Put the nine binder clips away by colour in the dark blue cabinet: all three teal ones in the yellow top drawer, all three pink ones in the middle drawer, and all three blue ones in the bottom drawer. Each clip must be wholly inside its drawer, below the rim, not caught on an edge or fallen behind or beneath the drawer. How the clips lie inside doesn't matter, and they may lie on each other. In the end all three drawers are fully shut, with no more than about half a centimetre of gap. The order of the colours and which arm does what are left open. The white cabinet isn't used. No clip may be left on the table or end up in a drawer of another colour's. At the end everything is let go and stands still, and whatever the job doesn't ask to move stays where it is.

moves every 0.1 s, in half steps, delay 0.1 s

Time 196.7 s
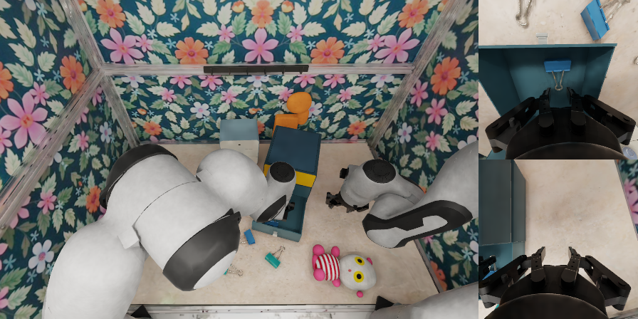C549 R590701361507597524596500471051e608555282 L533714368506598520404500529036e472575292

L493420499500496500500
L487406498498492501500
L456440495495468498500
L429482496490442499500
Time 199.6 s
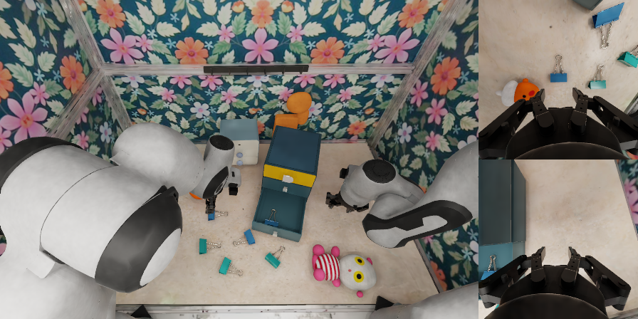C549 R590701361507597524596500471051e608555282 L469704367479598499506500400061e457564287

L502570499500504500506
L505572497499504498506
L504558500499502498505
L502544503
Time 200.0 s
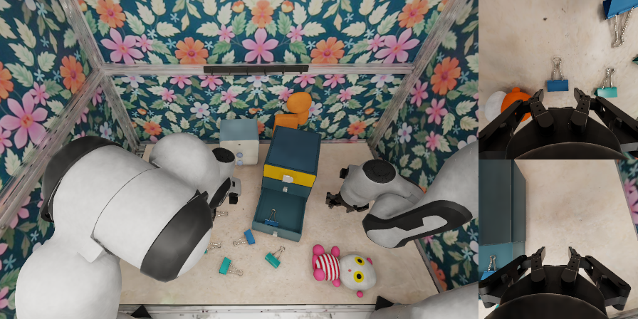C549 R590701361507597524596500471051e608555282 L468718367478598499504500400067e464569291

L504520503501500497460
L505508502501500497460
L503498501499500498460
L502500499500500500460
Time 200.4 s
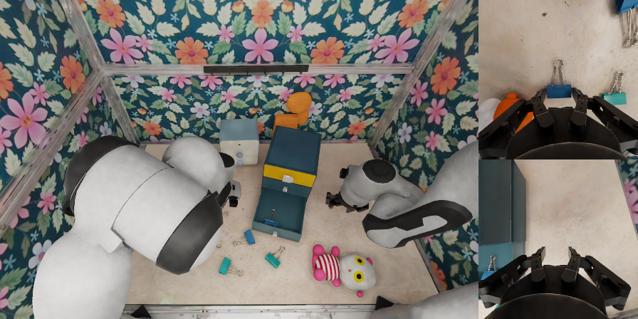C549 R590701361507597524596500471051e608555282 L468721367479598499504500400051e466572293

L502480499500500500460
L502462499500500500460
L499434498500500500460
L499424498500500500460
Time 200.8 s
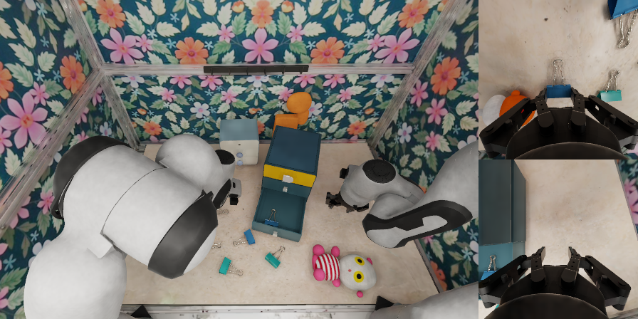C549 R590701361507597524596500471051e608555282 L469714368479598500504500400048e463568290

L498434497
L498448497
L496476497
L499494498
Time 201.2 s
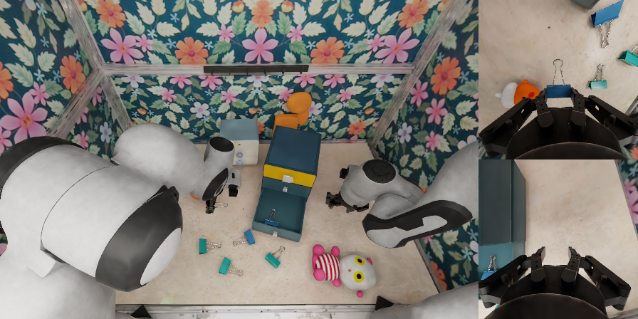C549 R590701361507597524596500471051e608555282 L469703367479598500504500400048e455563286

hold
hold
hold
hold
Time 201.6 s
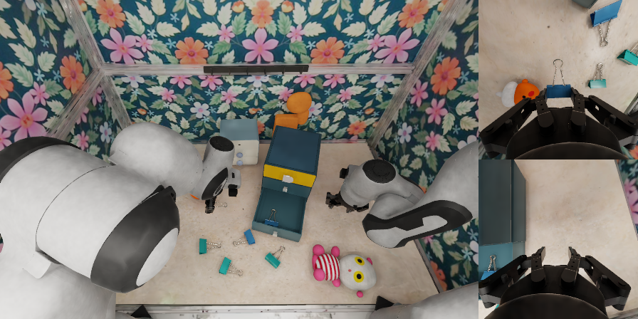C549 R590701361507597524596500471051e608555282 L469703367479598500504500400048e454562285

L528494496501512497490
L552488491503526496490
L589478483507542496490
L603474479509554495490
L616474479511560496490
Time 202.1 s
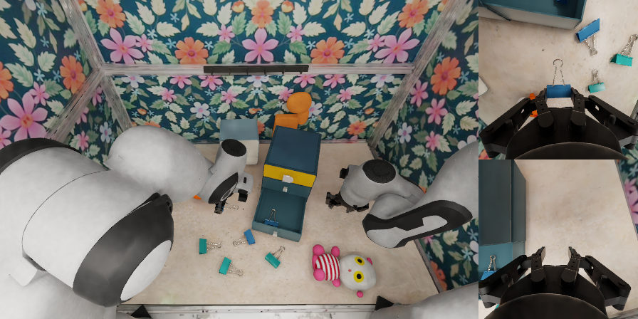C549 R590701361507597524596500471051e608555282 L486699364484598509474505404048e454561282

L616474481513560499490
L621476492515562503490
L624478497516564505490
L621492520517562509490
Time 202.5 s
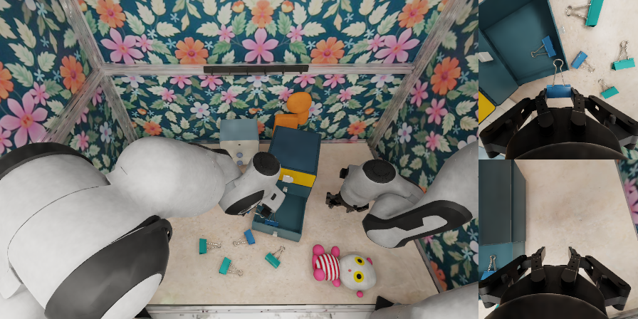C549 R590701361507597524596500471051e608555282 L512694361491596526432513428048e458562279

L619502532517558511490
L587538534514542508490
L554570523509526504490
L514584513504512503490
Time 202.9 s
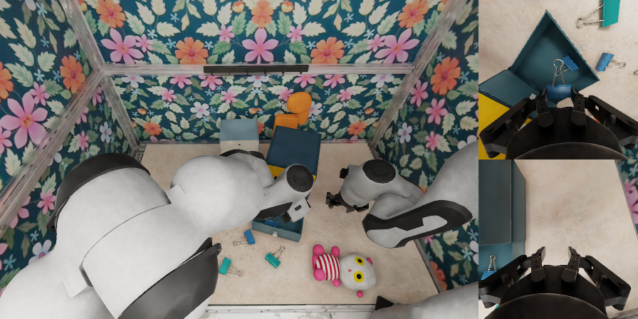C549 R590701361507597524596500471051e608555282 L531701366496593537412514455048e471570280

L507572508
L503552501
L503544501
L501524502499500498514
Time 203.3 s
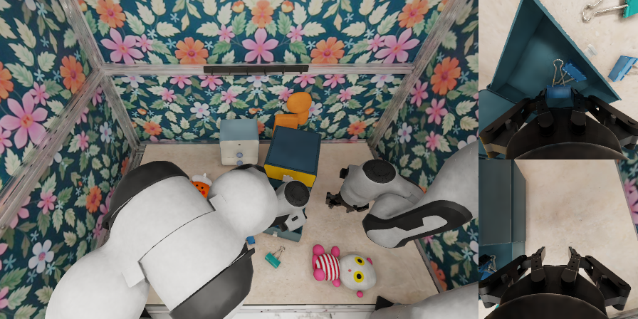C549 R590701361507597524596500471051e608555282 L532714367496593538411514456048e479577283

L502506503499500498514
L501496502500500500514
L500498500500500500509
L499478498
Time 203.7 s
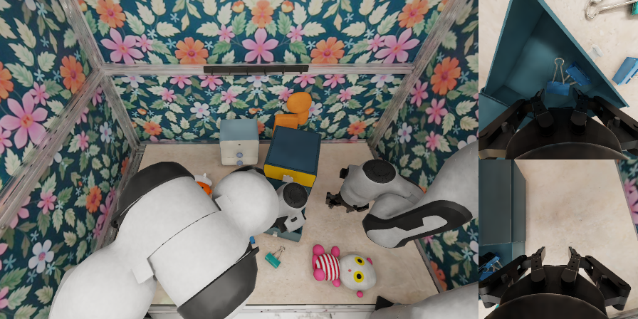C549 R590701361507597524596500471051e608555282 L532715367497593538411515456062e479577283

L498454501
L493418495497494499500
L488402491496490497500
L468422472491466489500
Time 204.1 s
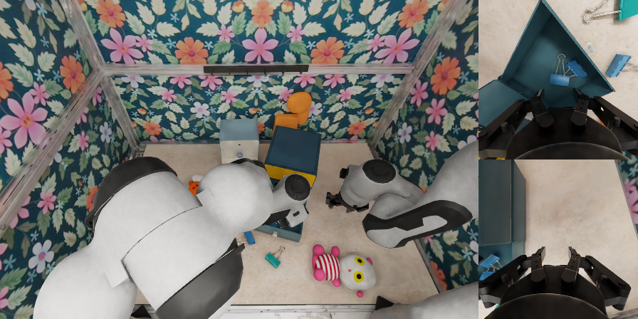C549 R590701361507597524596500471051e608555282 L532700367497593536413516453062e472571281

L450452459487444480500
L442490450484438479500
L449500453484438479500
L449510453484438484491
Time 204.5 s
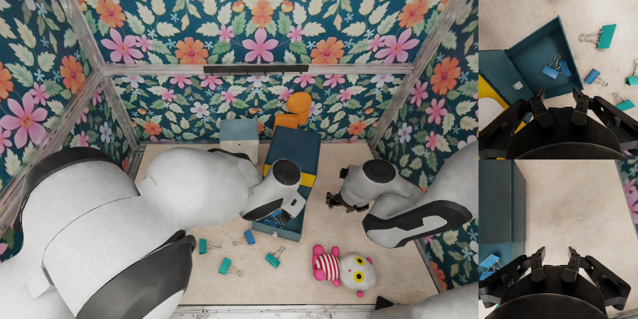C549 R590701361507597524596500471051e608555282 L521695358497597525447520418062e460563278

L450514452482438485491
L449516453483436486489
L449518453484436488495
L449520453483436491490
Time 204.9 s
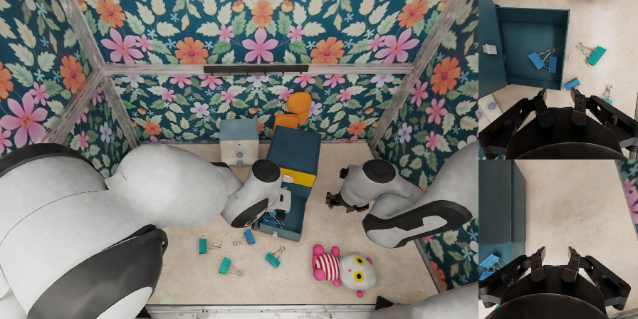C549 R590701361507597524596500471051e608555282 L510698348499599512494512401049e453560278

L450522452483436494494
L461518462486450496492
L470514471489462497500
L488504486495480498500
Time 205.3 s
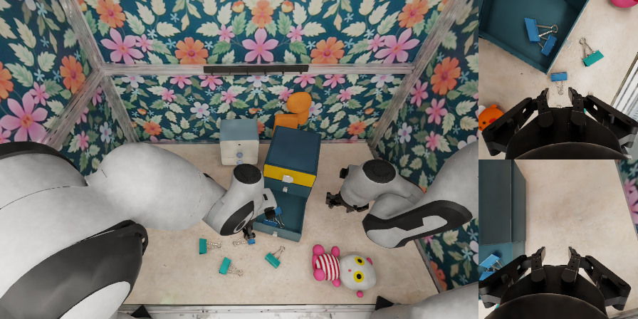C549 R590701361507597524596500471051e608555282 L501703340500600501533501406040e449558277

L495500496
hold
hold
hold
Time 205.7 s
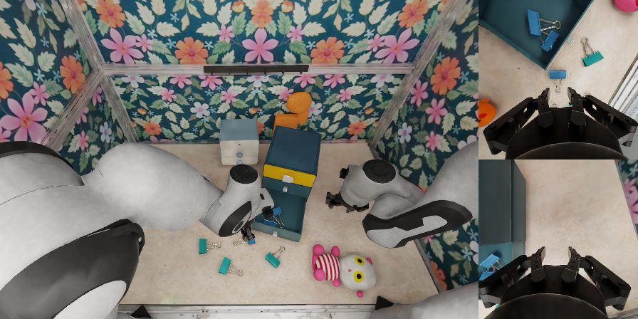C549 R590701361507597524596500471051e608555282 L501703340500600500535500406040e449559278

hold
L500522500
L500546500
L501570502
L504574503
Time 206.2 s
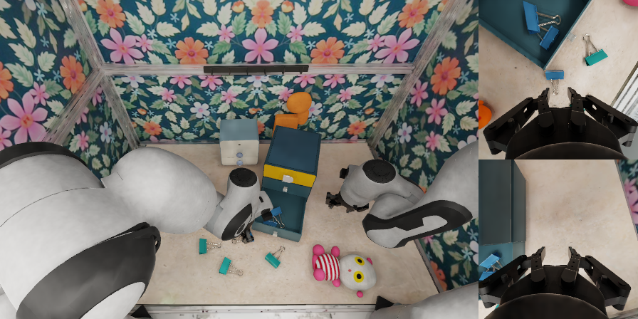C549 R590701361507597524596500471051e608555282 L500711339499600500535501406040e455561279

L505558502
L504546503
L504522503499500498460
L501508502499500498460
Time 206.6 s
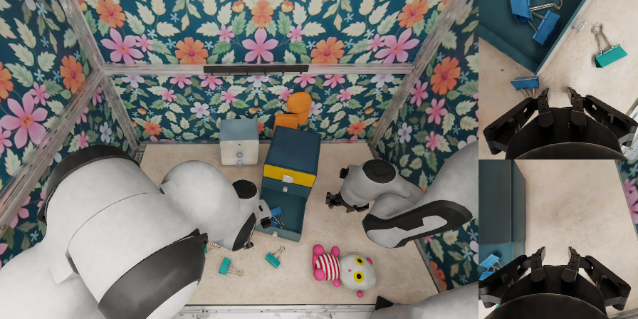C549 R590701361507597524596500471051e608555282 L501720339499600500535500406038e465566282

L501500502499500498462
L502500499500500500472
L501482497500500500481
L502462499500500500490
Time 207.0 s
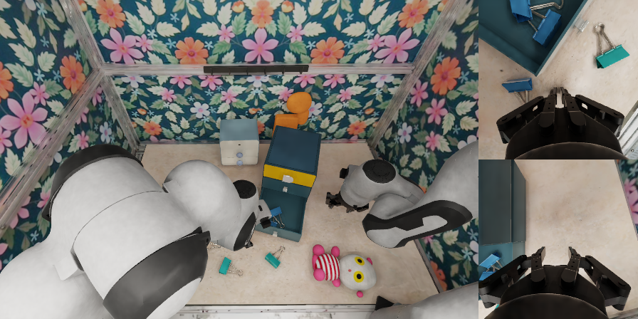C549 R590701361507597524596500471051e608555282 L501719340500600500535500406002e463565281

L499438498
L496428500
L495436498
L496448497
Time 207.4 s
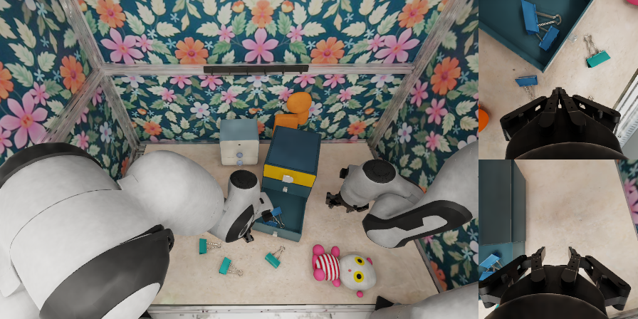C549 R590701361507597524596500471051e608555282 L501705340500600500535500406002e454560278

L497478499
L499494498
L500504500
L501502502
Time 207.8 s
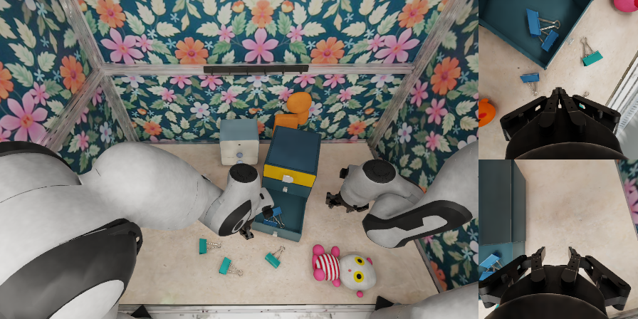C549 R590701361507597524596500471051e608555282 L501702339500600500535500406002e448558277

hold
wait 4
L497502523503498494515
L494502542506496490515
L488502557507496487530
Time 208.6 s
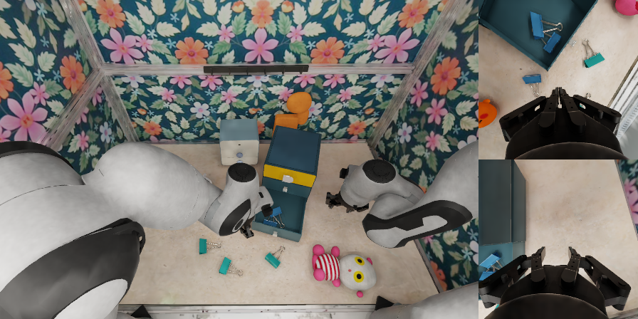C549 R590701361507597524596500471051e608555282 L500703344504600502537501407012e449559278

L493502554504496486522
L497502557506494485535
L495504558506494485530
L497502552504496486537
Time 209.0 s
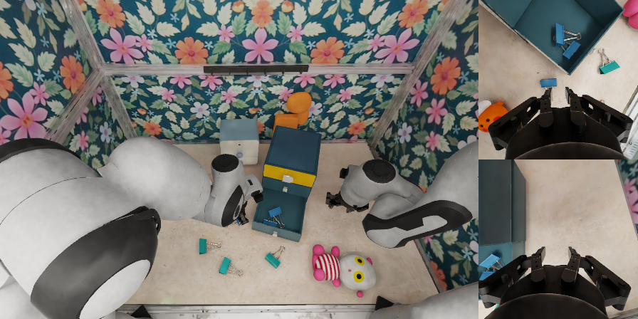C549 R590701361507597524596500471051e608555282 L498703357513599507541501409039e452560282

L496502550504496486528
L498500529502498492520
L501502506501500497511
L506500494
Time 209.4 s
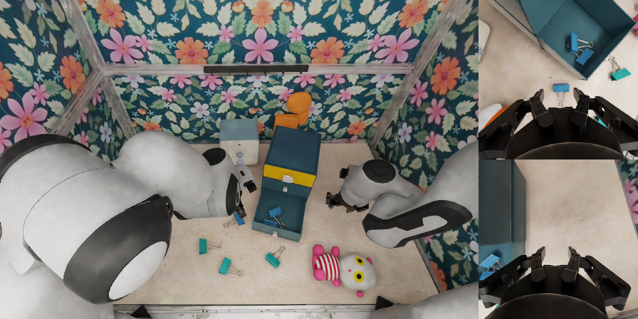C549 R590701361507597524596500471051e608555282 L497703363519598509542500409067e454562285

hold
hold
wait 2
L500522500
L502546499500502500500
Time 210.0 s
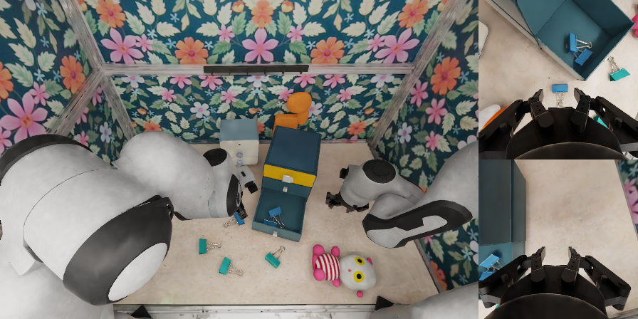C549 R590701361507597524596500471051e608555282 L498704363519598509543500409067e456563286

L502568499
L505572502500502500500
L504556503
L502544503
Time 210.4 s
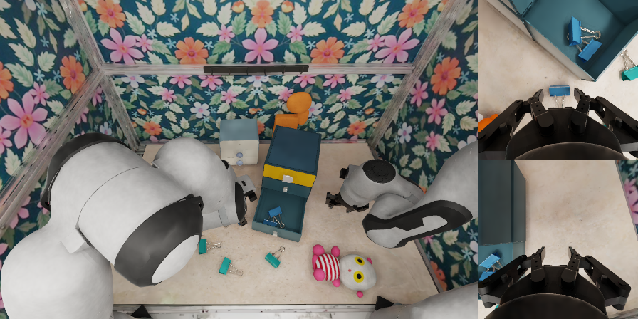C549 R590701361507597524596500471051e608555282 L498718362518598508541500409067e462569292

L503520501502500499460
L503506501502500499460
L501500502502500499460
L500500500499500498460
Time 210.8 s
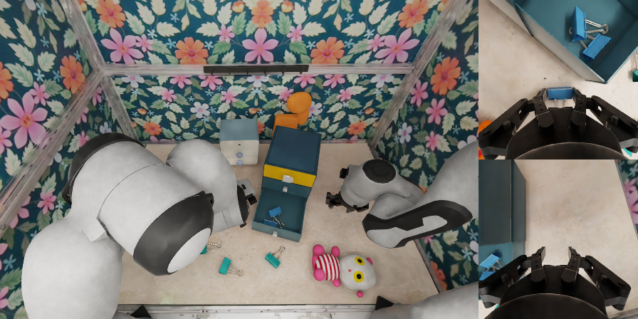C549 R590701361507597524596500471051e608555282 L498720363519598509541500409048e464571294

L501482497500500500460
L501462497500500500460
L501436497500500500460
L496426497
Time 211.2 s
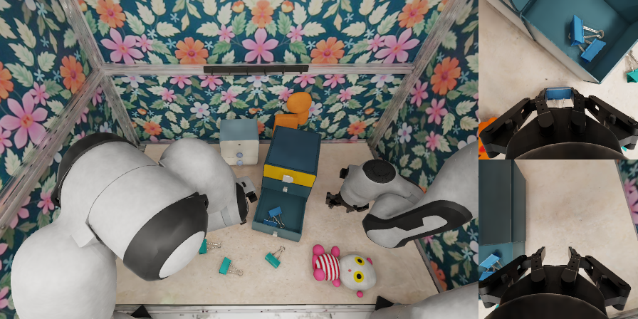C549 R590701361507597524596500471051e608555282 L499714363519598509541500409048e461567291

L495436498
L498450497
L498478497
L499494498
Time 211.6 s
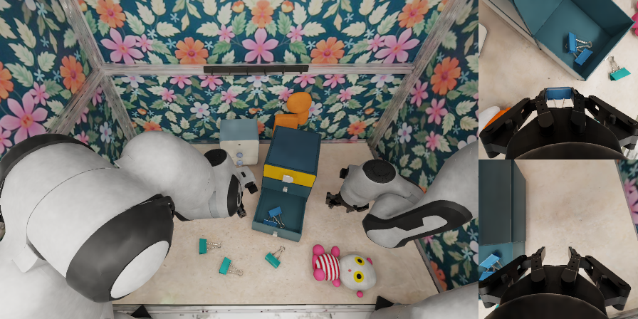C549 R590701361507597524596500471051e608555282 L498703363519598509541500409048e454562285

hold
hold
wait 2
L521486500500482500490
L539472501503462501490
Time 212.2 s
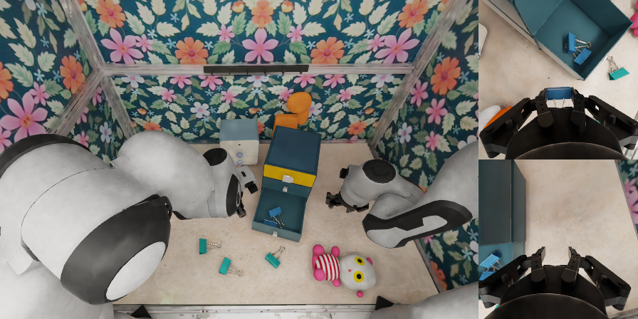C549 R590701361507597524596500471051e608555282 L499702363519598509546500411048e454562284

L558464497505452502490
L539476496503464501490
L537478500503462501490
L525484504502468499490
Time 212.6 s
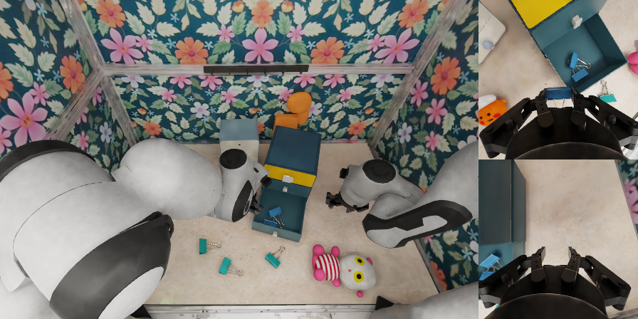C549 R590701361507597524596500471051e608555282 L508697363515597517572501430048e456561280

L554484498504460500490
L536494498502468499490
L554488502506458499490
L567490501507438492490
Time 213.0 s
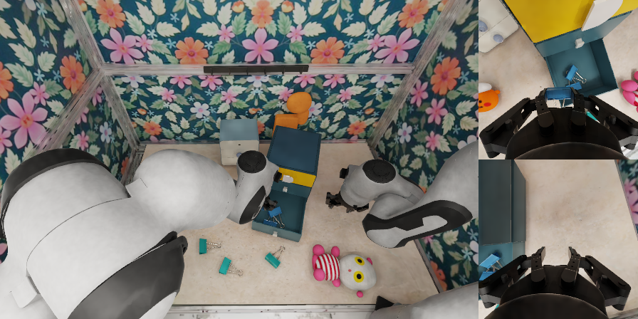C549 R590701361507597524596500471051e608555282 L518694363511597523588501453048e463564274

L592492501511432491490
L597504497511434491490
L587502504512432489490
L569524505510444490490
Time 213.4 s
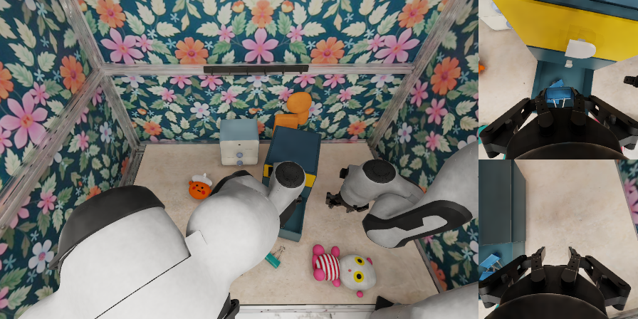C549 R590701361507597524596500471051e608555282 L537693363505593535600494502048e478573265

L557548500509458491490
L523574503504478495490
L507574505
L498560505
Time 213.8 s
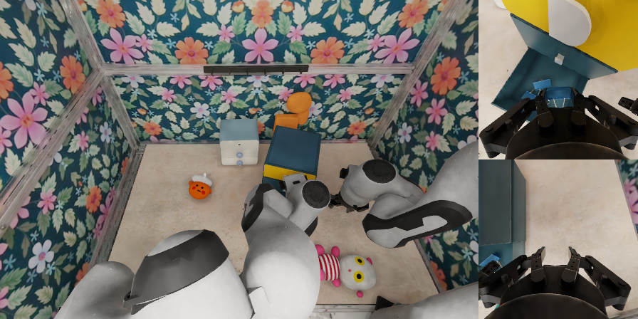C549 R590701361507597524596500471051e608555282 L545706362501592540598491520048e490585260

L500548504
L503526498499500498514
L502510499499500498514
L501498502500500500514
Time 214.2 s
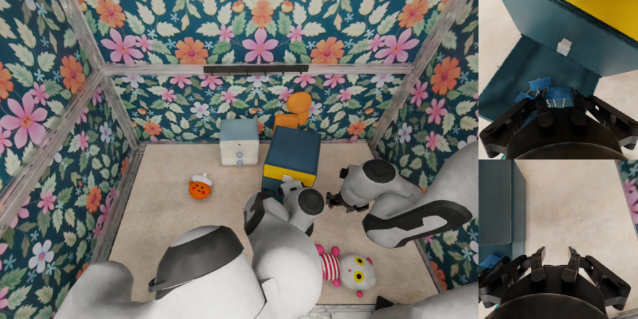C549 R590701361507597524596500471051e608555282 L545712363502592540598490520053e493588262

L498498501498500501509
L499478498
L497456499
L482428492497508504500
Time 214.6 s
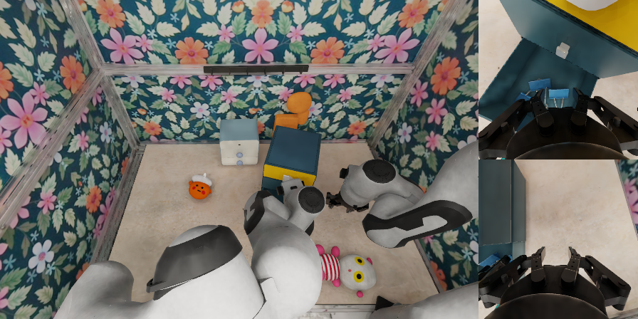C549 R590701361507597524596500471051e608555282 L545708364502592539598490519062e490585262

L463418484495516507500
R480494493 L422450470490538515500
R459490484 L393486459485558522500
R424480471 L375510457485562522500
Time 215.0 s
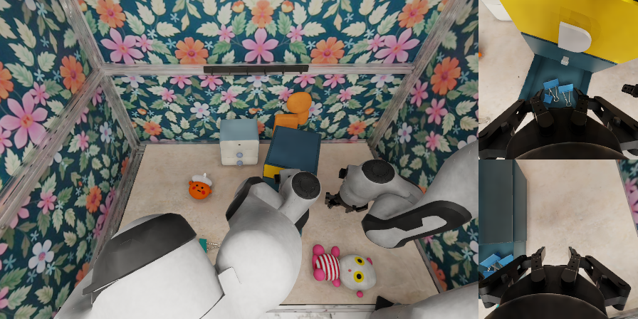C549 R586701360507597524596500471051e608555280 L531698358501595532600502492062e477572263

R411476463 L385504461486562519500
R397476459 L391504460485562518500
R397482459 L388506459485564515500
R395492460 L388508459484564513500
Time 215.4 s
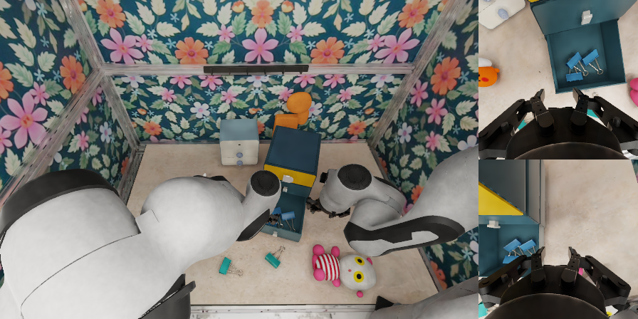C549 R565696352507597524596501471051e605554274 L507699350500598522583512446062e456561271

R394498461 L389510457484564511500
R393512459 L388510459484564509500
R392520462 L388510459483566507500
R401530466 L387508462484566504500
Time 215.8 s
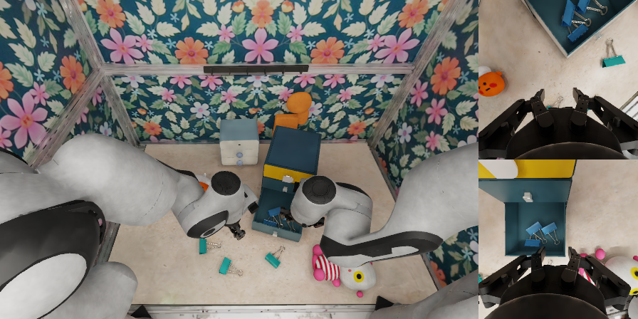C549 R542698343507597523596500471051e598555277 L484702341500600510547509412062e430557280

R408532471 L388508464484562504500
R445550483 L414508468488552502505
R474564494 L434506472491540500505
R497568504 L468502488497520499500
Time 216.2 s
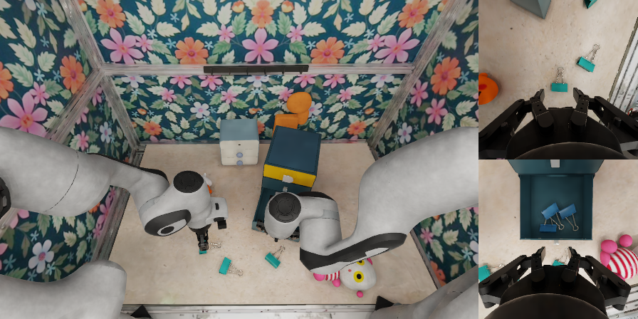C549 R530708338508597523596499470051e588559287 L465703335500600500509500400068e405559282

R496556505 L488502495
R496524505 L504500500
R497504502 L504500500
R498496501
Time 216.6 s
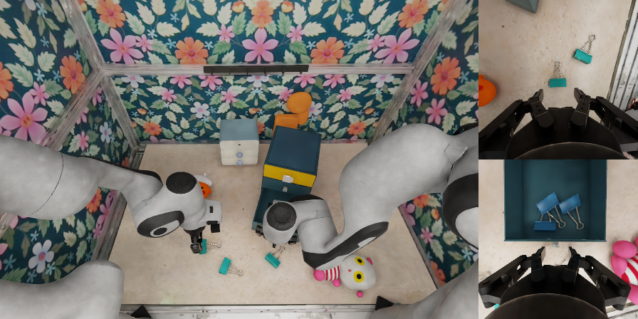C549 R529715338507597523596500470051e583563295 L464703334500600500507500400067e401559281

hold
hold
hold
hold
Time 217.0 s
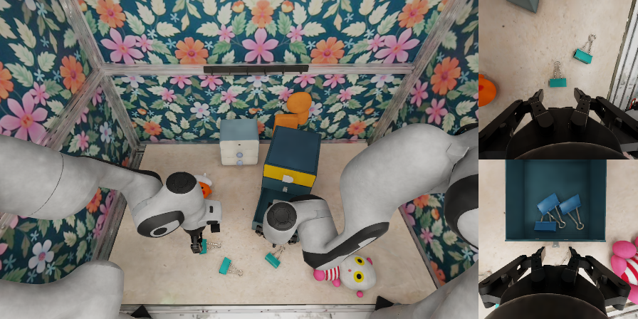C549 R529715338507597523596500471051e583563295 L464703334500600500507500400067e405559282

R508498530510500497500 L500524500
R516498557519500494500 L500548500
R524500580527500492500 L501568502
R523504583529500491500 L506568503
R525502587531500490500 L502564503e524532588
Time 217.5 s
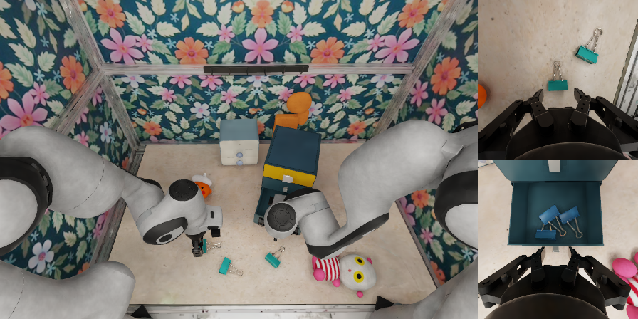C549 R534715353512591539596500471051e582565297 L465712333500600500507500400067e417558288

R523500586532500491500 L493566508e493544602
R522500581530500492500 L492556507501498502460e492538585
R521502580527498492500 L494544501499500503460e500528562
R515502560518500495500 L494524501499500503460e504516532
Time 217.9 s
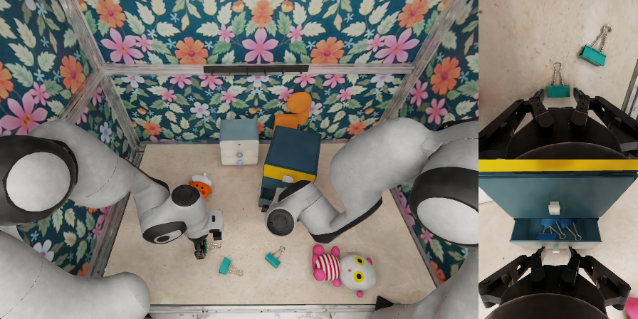C549 R539714370518579558596500471051e578568300 L464720334500600500508500400056e418562297

R510502543510500497500 L497506504500500500460
R508500530 L497480502500500500460
R509500529 L499462498500500500460
R505502518 L495438498501500502460
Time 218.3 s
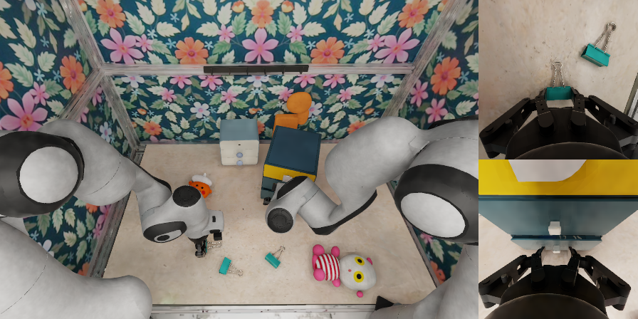C549 R541714377519577562596500471051e577569303 L464717335501600500508500400048e418562297

R501502506 L496428493
R495494487 L501426497e393492431
R492488473 L494420501e358504435
R494454473495500503500 L493428508e381506443
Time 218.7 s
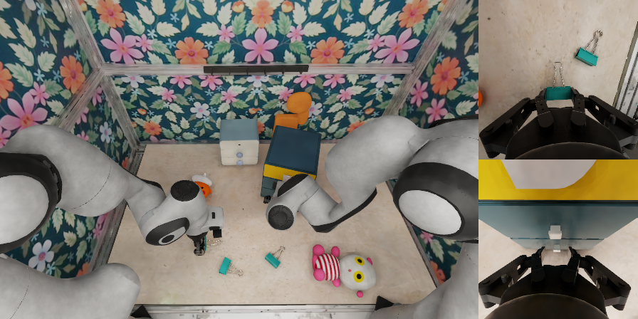C549 R540714376518577561596500471051e579568301 L465710333501600497508497400048e414558286

R498428485490500503500 L492444514506500503490e421504452
R503410498486500503500 L491470509505500504490e464502472
R505416493486502503500 L499498498
R499420487484502504500 L504504495
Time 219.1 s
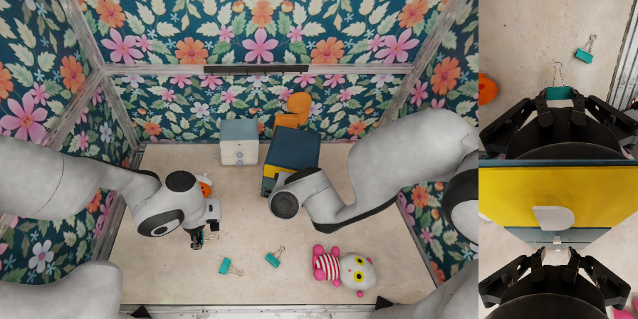C549 R540697374516582555596501471051e588561292 L464703334500600500508500400048e403559280

R498416488486500503500
R501416490486500503500
R503418489485500502500
R506440506487500501500
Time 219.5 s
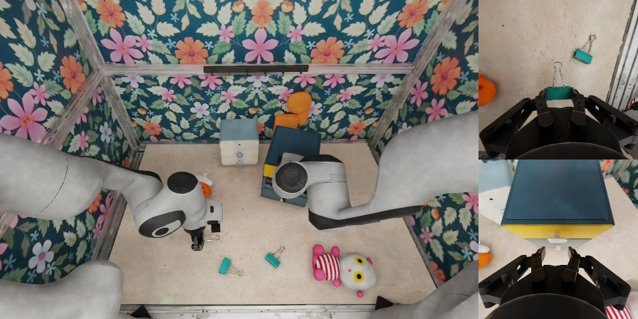C549 R539680372514587547596501471051e597556282 L464704334500600500508500400048e403559281

R508458523489500501500 Le486504503
R509504525494500501491 Le486506503
R507530517498500501491
R500530504500500500460
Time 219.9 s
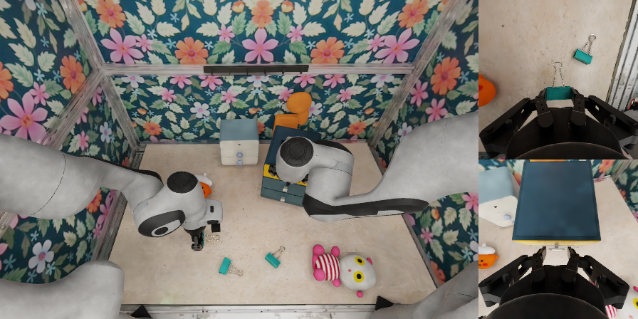C549 R541677376513589543596500471042e599555280 L464703334500600500508500400048e402559281

R499510503500500500460
R500494504500500500462
R503498501500500500472
R502502499500500500482
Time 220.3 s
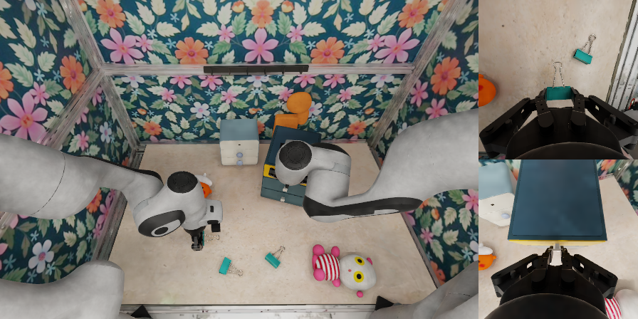C549 R541678377513589543596500471014e598556282 L464703334500600500508500400048e402559281

R502502499500500500486
R493502474497500502486
R486502450492500502486
R479500425486500503490
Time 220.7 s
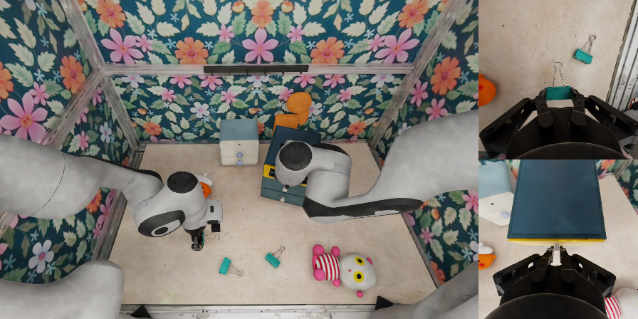C549 R539678373512590542596500471014e599555280 L464703334500600500508500400048e402559281

R476500420486500503490
R477500421486500503490 Le486506503
R477500421486500503490 Le484506504
R478500419484500504490
